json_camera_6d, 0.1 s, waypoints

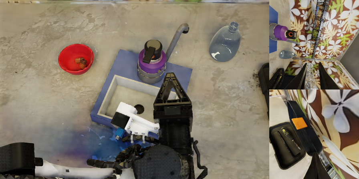R 534 54 556, 48 -8 88, 83 36 -42, 0. L 71 -14 507, 0 -92 40, -17 -39 -90, 30. Camera 696, 0 -48 -88
{"right": {"position": [0.534, 0.054, 0.556], "rotation": [0.284, -0.930, -0.234, 0.832, 0.361, -0.421], "gripper": 0.000}, "left": {"position": [0.071, -0.014, 0.507], "rotation": [-0.986, 0.069, 0.154, -0.169, -0.394, -0.903], "gripper": 0.030}}

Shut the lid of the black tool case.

{"right": {"position": [0.554, 0.033, 0.542], "rotation": [0.284, -0.913, -0.292, 0.789, 0.396, -0.470], "gripper": 0.000}, "left": {"position": [0.071, -0.013, 0.507], "rotation": [-0.986, 0.068, 0.150, -0.165, -0.398, -0.902], "gripper": 0.030}}
